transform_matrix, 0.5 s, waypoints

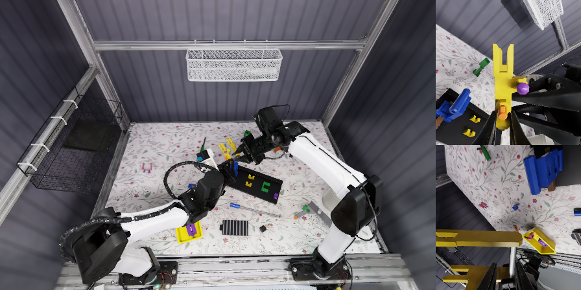R 336 -18 239, 16 65 -74, -62 -52 -59, 24. L 314 9 233, 89 -43 -17, -17 -64 75, 16. Camera -123 62 872, 63 -1 -78, -2 -100 0
right matrix: 0.766 -0.623 0.158 0.336 -0.554 -0.516 0.653 -0.018 -0.326 -0.588 -0.740 0.239; gripper: 0.024
left matrix: 0.431 -0.166 0.887 0.314 0.636 -0.642 -0.429 0.009 0.641 0.748 -0.171 0.233; gripper: 0.016

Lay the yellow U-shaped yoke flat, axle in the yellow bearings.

right matrix: 0.752 -0.638 0.163 0.338 -0.574 -0.514 0.638 -0.020 -0.323 -0.573 -0.753 0.230
left matrix: 0.431 -0.166 0.887 0.314 0.636 -0.642 -0.429 0.009 0.641 0.749 -0.171 0.233; gripper: 0.000
